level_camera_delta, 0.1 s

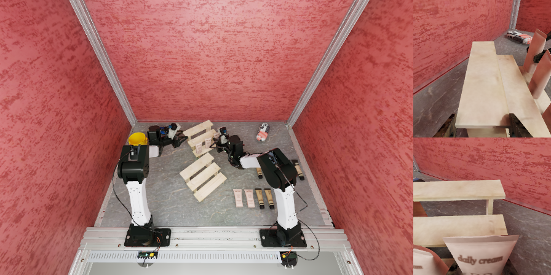R 72 790 635, -51 27 82, 85 1 53, 38. L -128 776 645, 82 20 54, 55 1 -83, 51. Camera 894, 1 78 63, 100 -1 0

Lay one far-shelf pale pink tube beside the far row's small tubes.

R501499501500500500495 L500500500500500500492
